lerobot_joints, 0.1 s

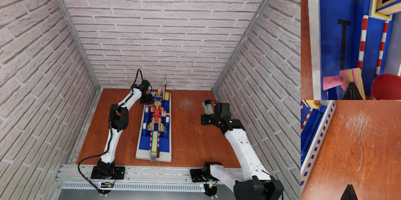R joints -4 61 57 -46 -6 -7, 296 -287 213, 63 12 -77, 17 -98 -1, 0. L joints -22 138 128 -60 16 -28, 492 57 92, 20 -37 -91, 2 -92 38, 0. Camera -118 50 890, 63 1 -78, 2 -100 1
{"right_j1.pos": -3.9, "right_j2.pos": 60.9, "right_j3.pos": 57.3, "right_j4.pos": -46.3, "right_j5.pos": -6.1, "right_j6.pos": -7.3, "right_grip.pos": 0, "left_j1.pos": -22.2, "left_j2.pos": 137.7, "left_j3.pos": 127.8, "left_j4.pos": -59.6, "left_j5.pos": 15.7, "left_j6.pos": -28.1, "left_grip.pos": 0}

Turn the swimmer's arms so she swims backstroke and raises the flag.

{"right_j1.pos": -3.9, "right_j2.pos": 60.9, "right_j3.pos": 57.3, "right_j4.pos": -46.3, "right_j5.pos": -6.1, "right_j6.pos": -7.3, "right_grip.pos": 0, "left_j1.pos": -20.8, "left_j2.pos": 136.2, "left_j3.pos": 120.8, "left_j4.pos": -50.3, "left_j5.pos": 22.4, "left_j6.pos": -25.9, "left_grip.pos": 0}
